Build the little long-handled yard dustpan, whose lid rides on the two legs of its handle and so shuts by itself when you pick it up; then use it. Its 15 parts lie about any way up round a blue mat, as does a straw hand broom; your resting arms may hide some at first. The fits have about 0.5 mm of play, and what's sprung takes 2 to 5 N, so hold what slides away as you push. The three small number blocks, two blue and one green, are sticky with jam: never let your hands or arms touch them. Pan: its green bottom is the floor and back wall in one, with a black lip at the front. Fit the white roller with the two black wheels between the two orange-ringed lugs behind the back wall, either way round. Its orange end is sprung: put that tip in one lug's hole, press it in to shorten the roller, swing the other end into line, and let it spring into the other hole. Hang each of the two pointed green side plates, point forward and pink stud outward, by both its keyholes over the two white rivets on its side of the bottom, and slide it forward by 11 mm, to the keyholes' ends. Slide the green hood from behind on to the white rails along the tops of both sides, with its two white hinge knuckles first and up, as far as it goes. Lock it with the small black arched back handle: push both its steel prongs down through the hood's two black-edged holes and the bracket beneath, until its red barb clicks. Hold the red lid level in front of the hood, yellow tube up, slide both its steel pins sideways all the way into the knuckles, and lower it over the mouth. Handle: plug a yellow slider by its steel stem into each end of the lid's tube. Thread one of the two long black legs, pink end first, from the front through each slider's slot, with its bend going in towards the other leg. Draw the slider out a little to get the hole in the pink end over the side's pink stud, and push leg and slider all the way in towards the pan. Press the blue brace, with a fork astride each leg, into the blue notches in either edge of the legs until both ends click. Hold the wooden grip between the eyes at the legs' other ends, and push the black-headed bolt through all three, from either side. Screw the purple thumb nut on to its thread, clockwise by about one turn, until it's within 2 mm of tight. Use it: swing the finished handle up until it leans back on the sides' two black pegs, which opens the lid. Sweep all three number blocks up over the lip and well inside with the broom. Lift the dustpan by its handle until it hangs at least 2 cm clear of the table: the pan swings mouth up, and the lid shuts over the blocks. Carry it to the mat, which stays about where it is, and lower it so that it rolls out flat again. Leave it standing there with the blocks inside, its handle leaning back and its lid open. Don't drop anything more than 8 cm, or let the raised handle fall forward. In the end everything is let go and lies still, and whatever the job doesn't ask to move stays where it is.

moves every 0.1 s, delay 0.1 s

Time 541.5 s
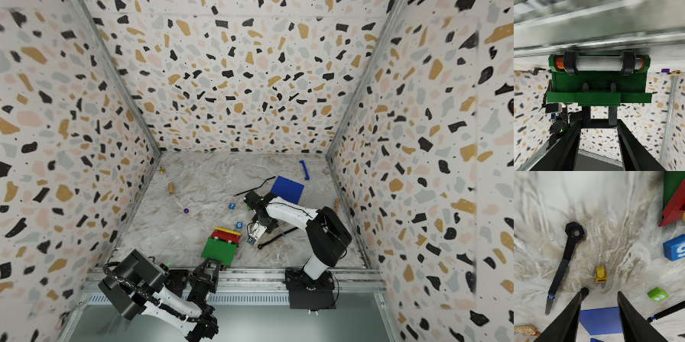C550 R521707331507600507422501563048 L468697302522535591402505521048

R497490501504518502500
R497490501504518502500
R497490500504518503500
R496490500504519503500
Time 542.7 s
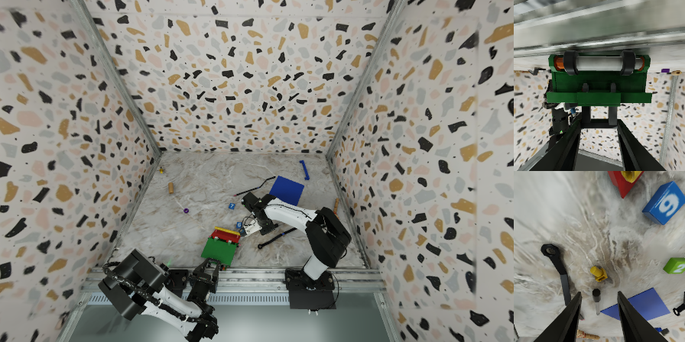C550 R518707329510599509464495593048 L468697302522535591402505521048

R497492500505519503500
R498492500505519503500
R498492500505519504500
R498492500505519504500
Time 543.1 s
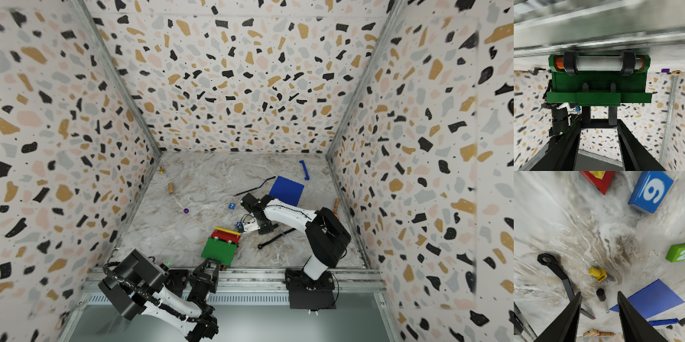C550 R517708329511599511481491598048 L468697302522535591402505521048

R498492500505518504500
R498493499505518504500
R498493499505519504500
R498493499505519504500
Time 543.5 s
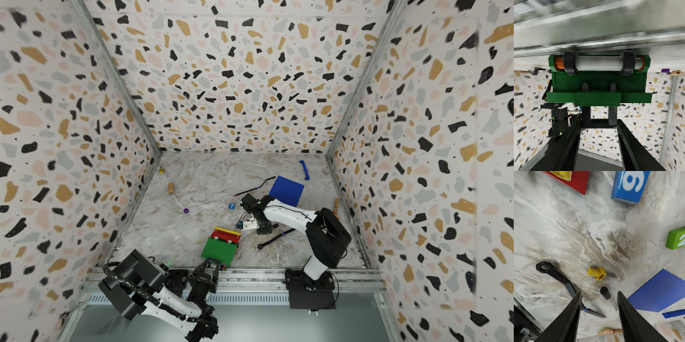C550 R516708329511599512498488599048 L468697302522535591402505521048

R497493500505519504500
R497493500505519504500
R498493500505519504500
R498493500505519504500
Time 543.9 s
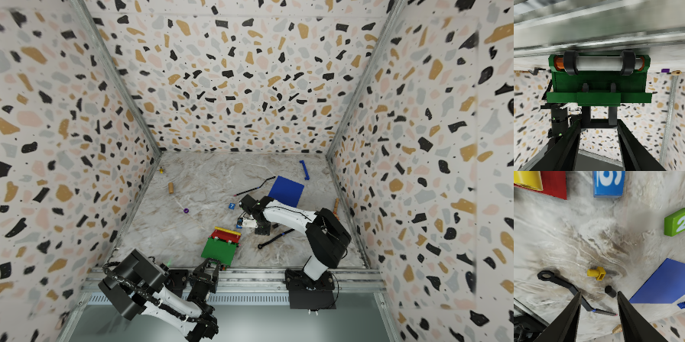C550 R515708329512598513516485598048 L468697302522535591402505521048

R498493500505519505500
R498493500505519505500
R498493500506519505500
R497493501506519505500
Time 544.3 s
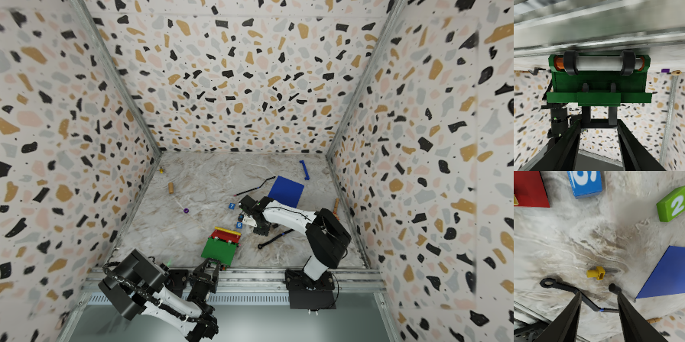C550 R514708329512598513531483594048 L468697302522535591402505521048

R497493501506519505500
R497492501506519505500
R497493501506519505500
R497493501506519505500
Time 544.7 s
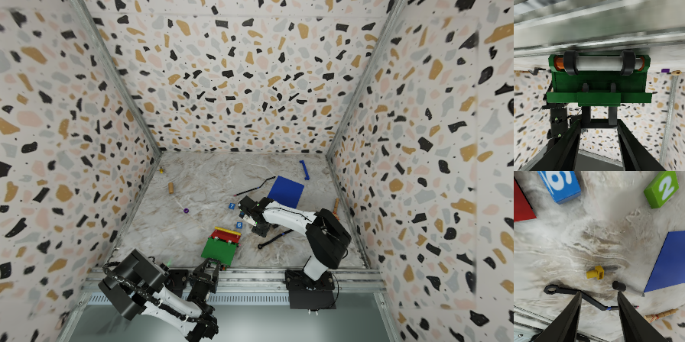C550 R513708329513598515549481585048 L468697302522535591402505521048

R497493501507520505500
R497493501507520505500
R497493501506514505500
R497493502505509504500
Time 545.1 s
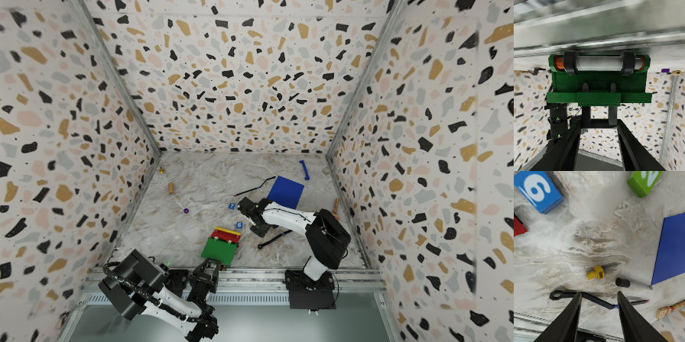C550 R512708329514598516564479574048 L468697302522535591402505521048

R497492502504505503500
R497492503503503503500
R497492503503502503500
R496492503503501503500
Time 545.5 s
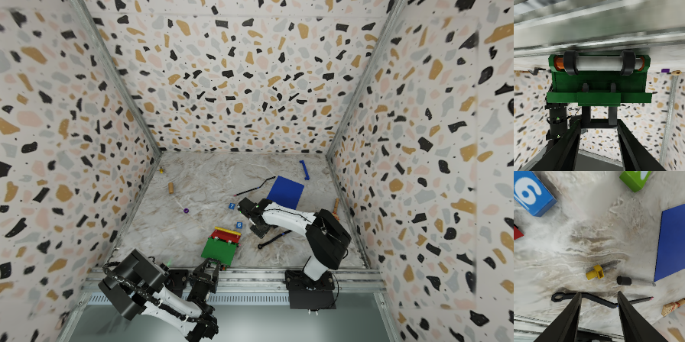C550 R512708329514598516567479571048 L468697302522535591402505521048

R496492503503501503500
R496492503503501503500
R496492503503501503500
R496492503503501503500
R496493503503500503500
R497494503503500502500
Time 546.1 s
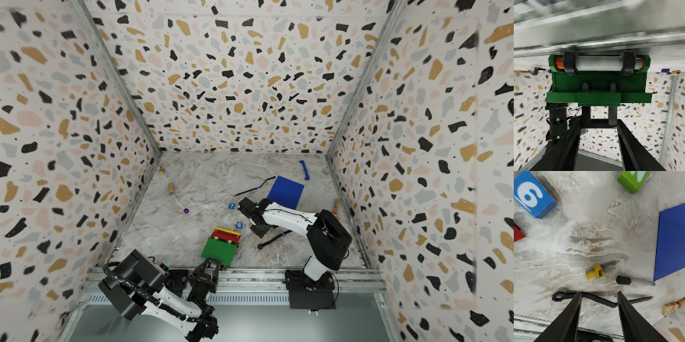C550 R512707329513598517568479570048 L468697302522535591402505521048

R498497502
R499498501
R498499501
R498499500
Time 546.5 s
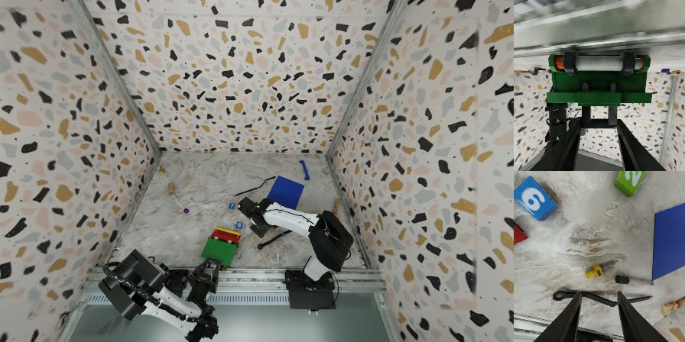C550 R512707330512598518569478569048 L468697302522535591402505521048

R498499500
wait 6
R499499501501505501500
R499499501502510502500
R499499501503515503500
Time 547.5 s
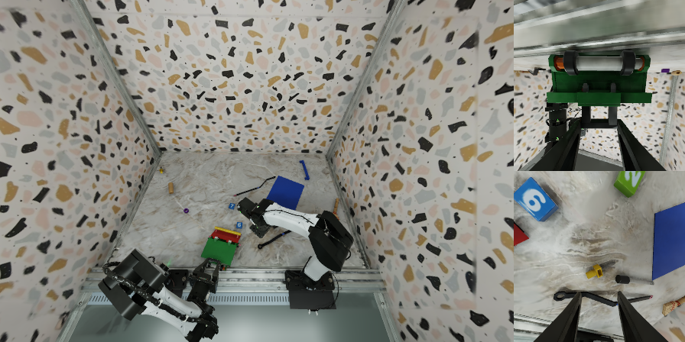C550 R511707330513597519570478568048 L468697302522535591402505521048

R499499500503517503500
R499499500504518504500
R499499500504519504500
R500499501504519504500
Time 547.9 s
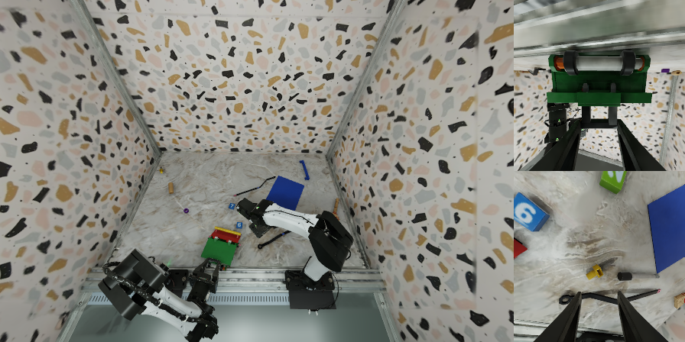C550 R510706330513597520580478556048 L468697302522535591402505521048

R500500501504519504500
R500500501504519504500
R500500500504519504500
R500500500504519504500
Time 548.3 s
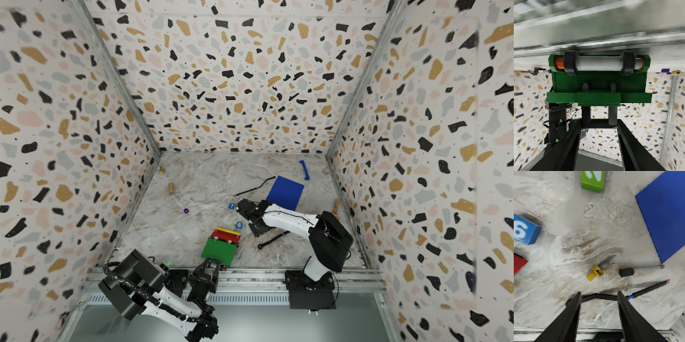C550 R510706331513597521589479540048 L468697302522535591402505521048

R501500501505519504500
R501500501505519504500
R501500501505519504500
R501501500505520504500
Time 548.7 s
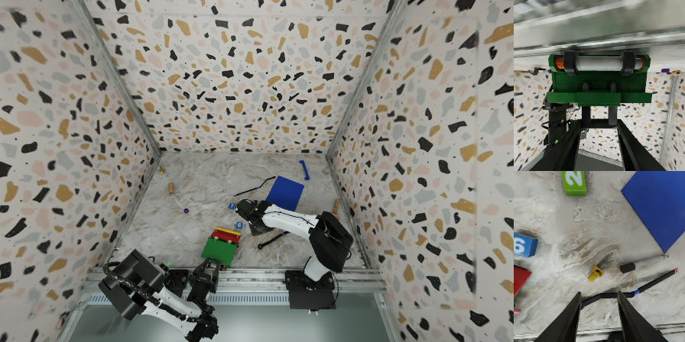C550 R509706332513596523596482522048 L468697302522535591402505521048

R502502500504520504500
R502502500504520504500
R502502500505519504500
R502502500505519504500
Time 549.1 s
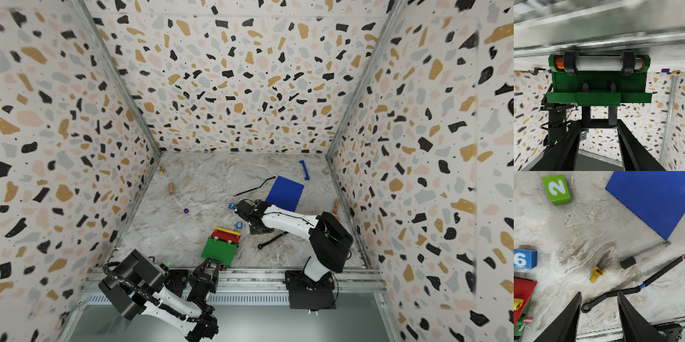C550 R509705333513596524599485506048 L468697302522535591402505521048

R502502500505519504500
R503502500505520504500
R503502500505520504500
R503502500505520504500
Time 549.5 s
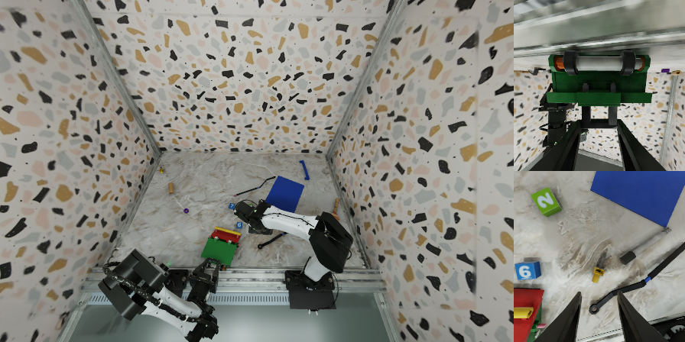C550 R508705334513596526598491485048 L468697302522535591402505521048

R504502500505520504500
R504502500505520504500
R504502500505519504500
R503501500505518504500
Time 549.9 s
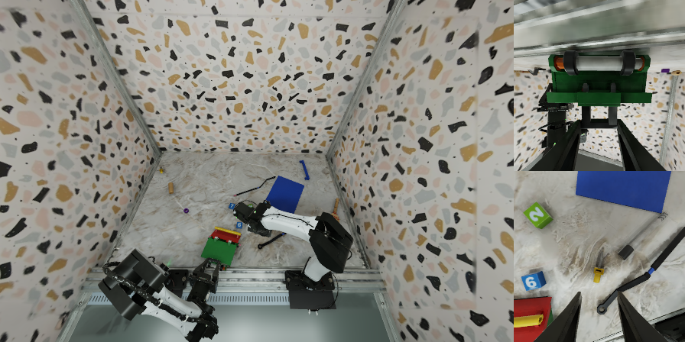C550 R508704335514595528594496467048 L468697302522535591402505521048

R504501501505516503500
R504502501504514502500
R504502501503511502500
R504502500502508500500
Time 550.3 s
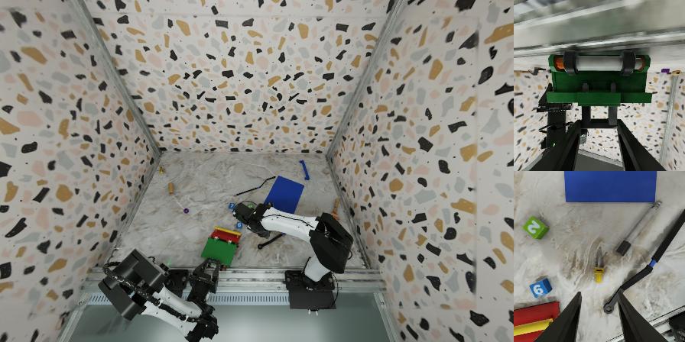C550 R508704336514595529588502453048 L468697302522535591402505521048

R504502500502504499500
R504502500
R504503501
R505503501
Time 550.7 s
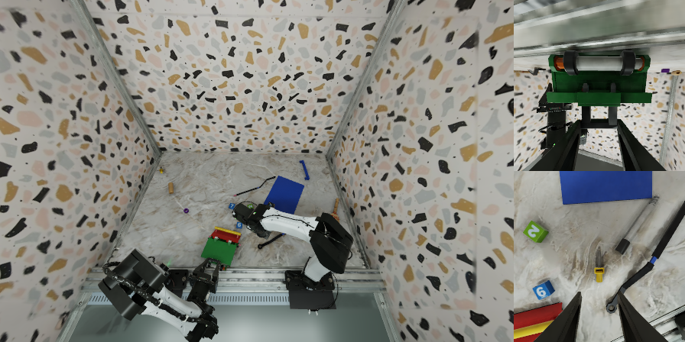C550 R508704336514594530586504449048 L468697302522535591402505521048

R505503501
R505503500
R505502500
R505502500
R505502500
R505502501
R505502501
R504502501
R503502500
R503502500
R504502500
R504502500
R503502500
R503502501
R503501501
R503501501
R503502501
R503502501
R503507502
R503512504
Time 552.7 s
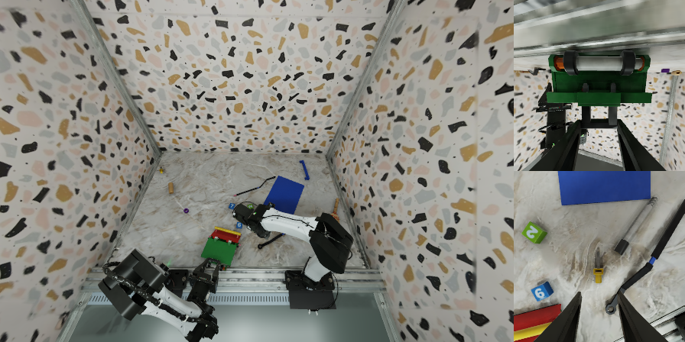C550 R509704336514594530586504449048 L468697302522535591402505521048

R503517505
R503520507501501499500
R503522507
R504522508
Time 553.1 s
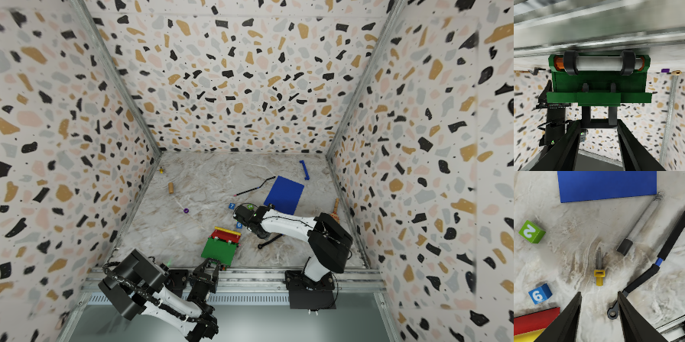C550 R509707337513594531586505449048 L468697302522535591402505521048

R505520508
R504515507
R505514506
R505514506499499497500
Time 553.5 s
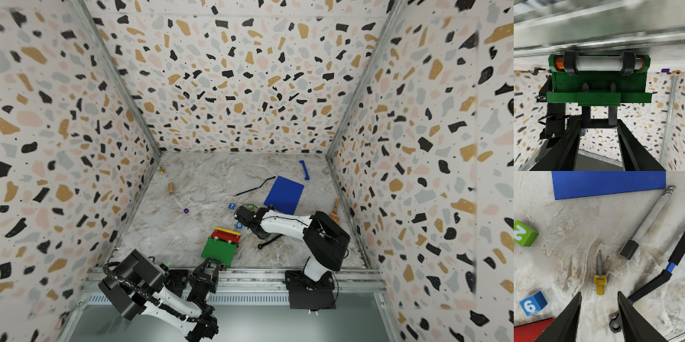C550 R509711338512594532585506448048 L468697302522535591402505521048

R506516506499499496500
R507517505499499496500
R506515504499499497500
R506512503499499497500
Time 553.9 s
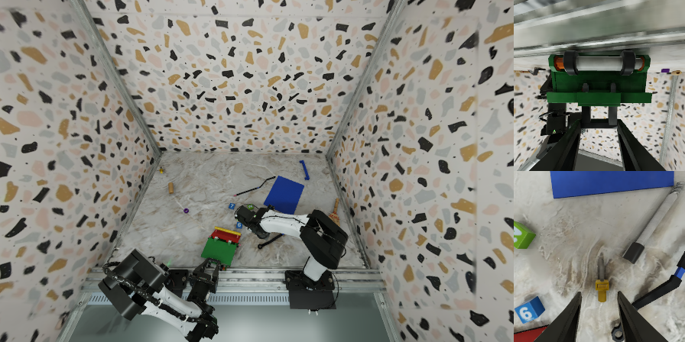C550 R509713339513594532585506448048 L468697302522535591402505521048

R505509503499500497500
R505509502499500497500
R506509502498500496500
R506508501498500496500
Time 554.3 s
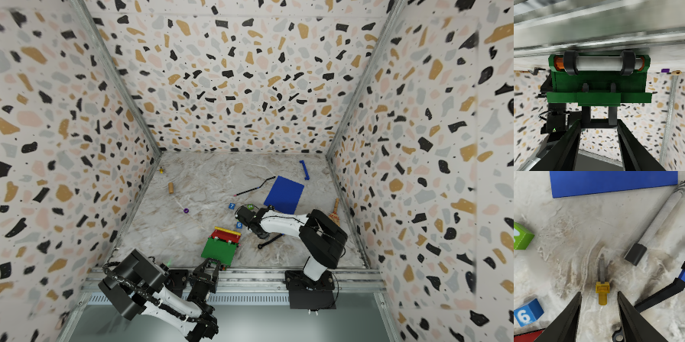C550 R509714339512594532585507448048 L468697302522535591402505521048

R506508501498500496500
R506507501499500497500
R506507501499500497500
R506507501499500497500
R506507501499500497500
R506507501499500497500
R505506501499499497500
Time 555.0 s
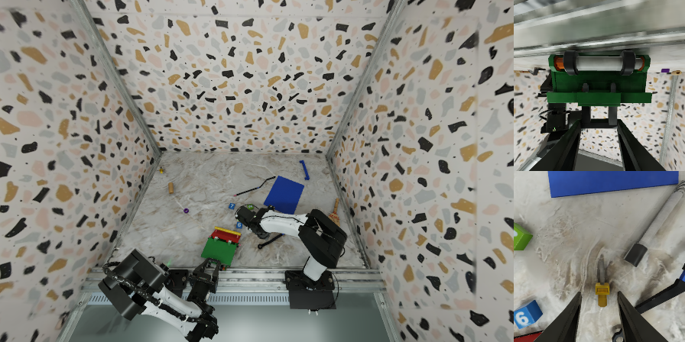C550 R509714340513594532585506448048 L468697302522535591402505521048

R504505501
R502502501
hold
hold
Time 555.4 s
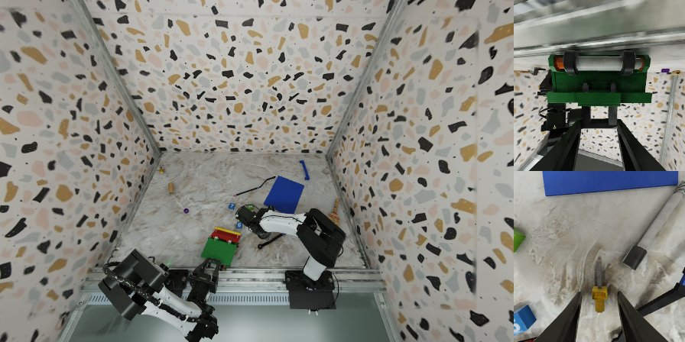C550 R510716340514594531586504448048 L468697302522535591402505521048

hold
R501497499
R501493499500501499500
R501495500
R500497501
R499500502
R500502503
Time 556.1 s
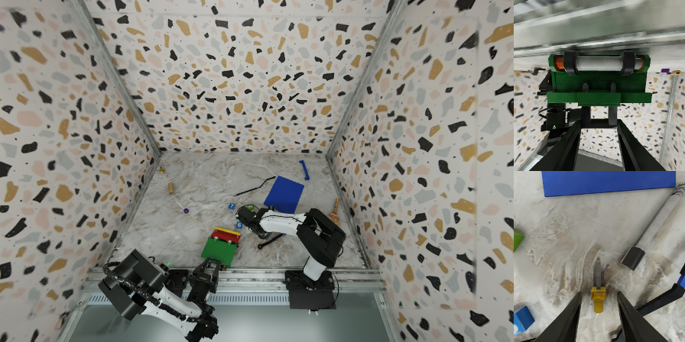C550 R511716340515594531586504449048 L468697302522535591402505521048

R500502503
R500501502
hold
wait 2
R500500500500500500460
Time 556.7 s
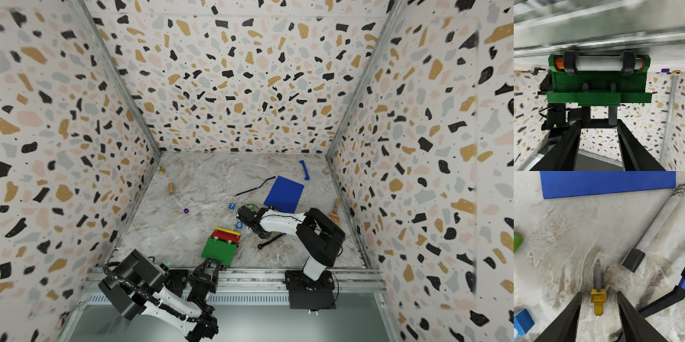C550 R511716340515594531585504448048 L468697302522535591402505521048

R500500500500500500460
R500500500500500500472
R500500500500500500483
R500500500500500500483
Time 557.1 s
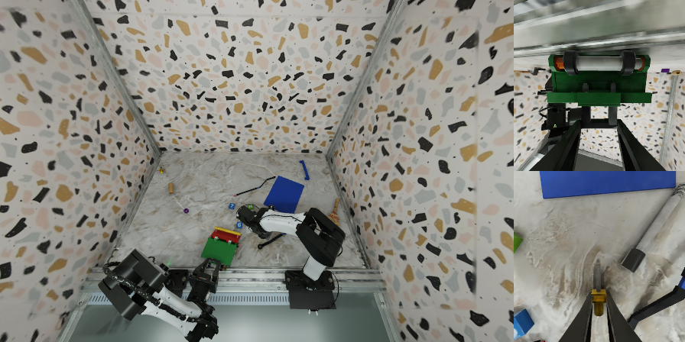C550 R511716340515594531585504448018 L468697302522535591402505521048

R500500500500500500483
R500493500
R500485500
R499478500
R498471501
R494472502498496503490
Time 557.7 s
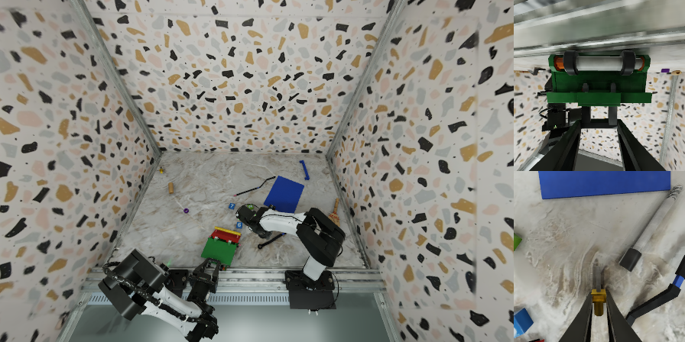C550 R511715340516594531585502448018 L468697302522535591402505521048

R492476501495492504490
R490482500493488505490
R487484497490485506490
R484483496490482508490
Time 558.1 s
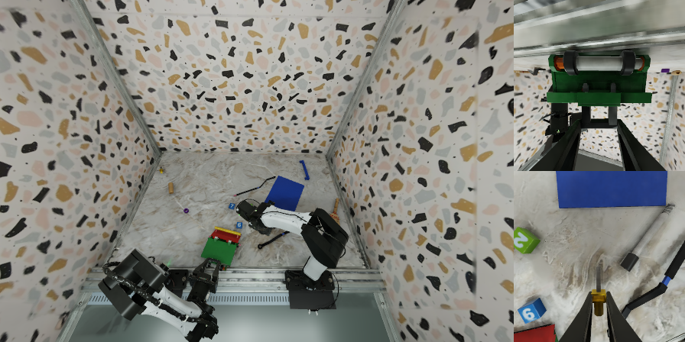C550 R510710341514595529588501453018 L468697302522535591402505521048

R481481497490481509490
R481481496490479510490
R480481495489478511490
R482484492488476511490
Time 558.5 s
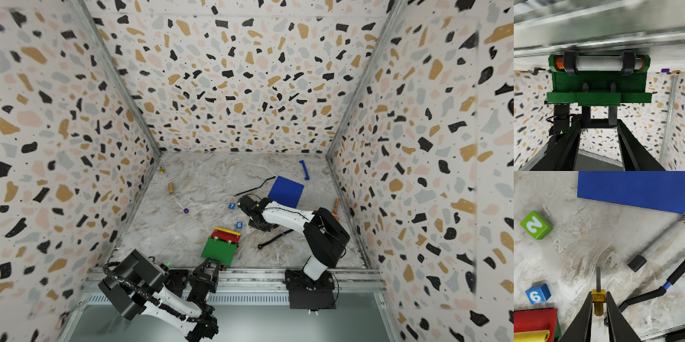C550 R507708341506598521595501468018 L468697302522535591402505521048

R482486490487475511490
R483489487486474511490
R484491486485474511490
R485495485484474511490
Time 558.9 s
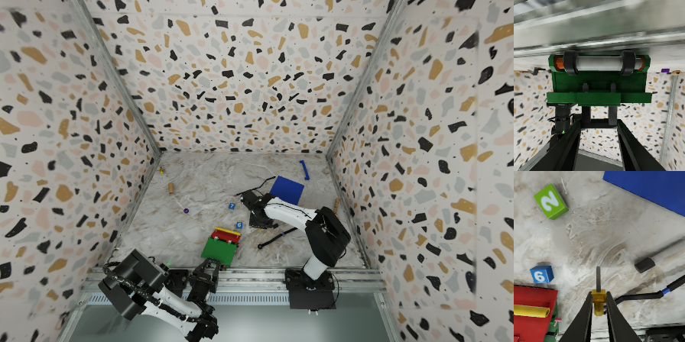C550 R505706338497600509599504489018 L468697302522535591402505521048

R486498483482474511490
R487500481481475511490
R487499480481475512490
R488498478481476513490
